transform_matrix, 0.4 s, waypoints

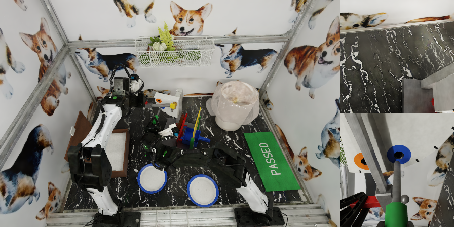R 386 137 219, 100 -2 -4, -4 -13 -99, 18. L 484 189 267, 67 -41 -62, -31 -91 27, 15. Camera -128 69 894, 63 -1 -77, -3 -100 -1
right matrix: -0.014 -0.045 0.999 0.386 -0.991 -0.131 -0.020 0.137 0.132 -0.990 -0.043 0.219; gripper: 0.018
left matrix: 0.677 -0.310 0.668 0.484 -0.014 -0.912 -0.410 0.189 0.736 0.268 -0.622 0.267; gripper: 0.015

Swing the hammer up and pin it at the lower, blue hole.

right matrix: -0.011 -0.049 0.999 0.390 -0.990 -0.138 -0.018 0.131 0.139 -0.989 -0.047 0.217; gripper: 0.000
left matrix: 0.678 -0.307 0.667 0.485 -0.011 -0.913 -0.409 0.189 0.735 0.270 -0.622 0.267; gripper: 0.000
